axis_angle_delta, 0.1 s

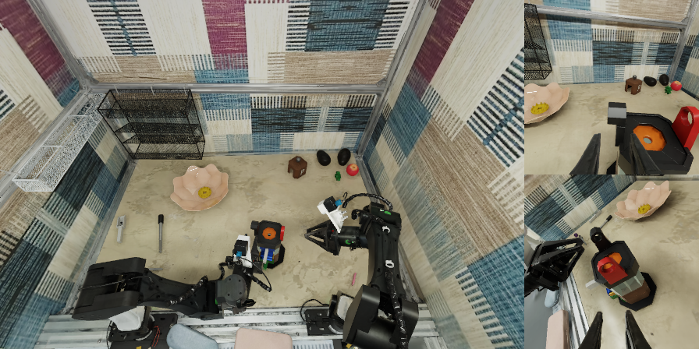R 195 -217 218, 28 87 -40, 76 -46 -46, 21. L 193 -37 200, 98 -20 -2, -20 -98 3, 26. Camera -132 -73 893, 64 -1 -77, -3 -100 -1

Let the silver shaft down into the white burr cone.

right position: 0.0 0.0 0.0; rotation: 0.98 0.21 0.00 0.1; gripper: 2.2
left position: -0.2 0.8 1.1; rotation: -0.37 0.60 0.71 5.8; gripper: 2.5
